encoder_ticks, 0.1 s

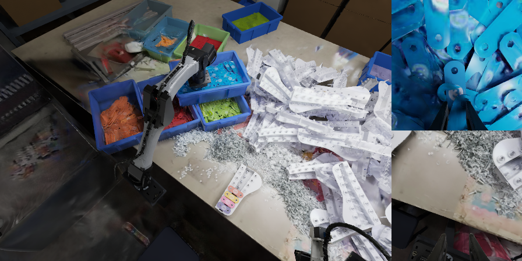R joints -4 45 48 -72 -11 -26, 161 -290 146, 36 16 -92, 40 -91 0, 29. L joints 7 132 135 -77 -9 -46, 497 395 148, 25 18 -95, 79 -60 9, 23. Camera -8 -3 823, 39 32 -87, 64 -77 0
2002,2560,2596,1225,1925,1755,29,2127,3547,3583,1171,1950,1529,23

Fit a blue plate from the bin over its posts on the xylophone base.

2002,2560,2596,1225,1925,1755,28,2120,3536,3588,1170,1935,1532,19
